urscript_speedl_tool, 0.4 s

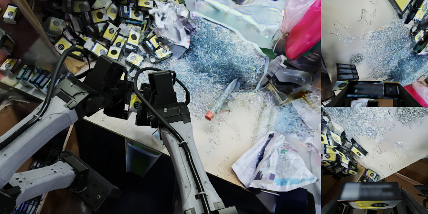R -62 645 309, -44 76 48, -15 46 -87, 79. L -95 637 313, 35 86 37, 15 -44 88, 67. Camera 800, 0 91 41, 100 0 0

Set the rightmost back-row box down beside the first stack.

speedl(in_tool([-0.001, -0.001, 0.000, 0.01, 0.00, -0.01]), a=5) # right
rq_move(65) # right
speedl(in_tool([0.001, 0.002, -0.001, 0.00, 0.01, 0.02]), a=5) # left
rq_move(80) # left
